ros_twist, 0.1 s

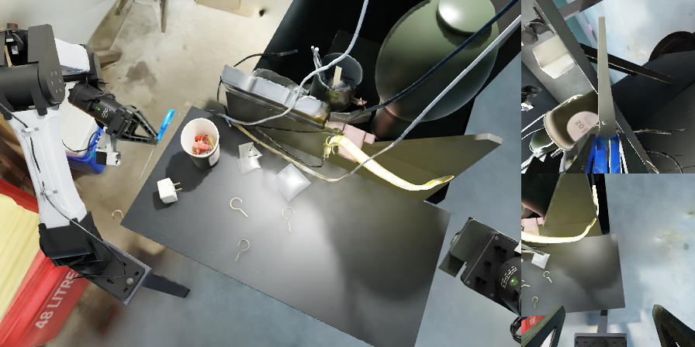R 271 -301 318, 46 1 -89, 0 -100 -1, 92. L 277 317 19, 5 -94 -35, 45 33 -83, 25. Camera 65 -83 807, 31 18 -93, 50 -87 0

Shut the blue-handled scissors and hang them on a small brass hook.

right_twist: {linear: {x: 0.000, y: 0.000, z: 0.000}, angular: {x: 0.00, y: 0.00, z: 0.00}}
right_gripper: {position: 0.092}
left_twist: {linear: {x: -0.010, y: -0.001, z: -0.006}, angular: {x: 0.00, y: 0.03, z: -0.02}}
left_gripper: {position: 0.014}
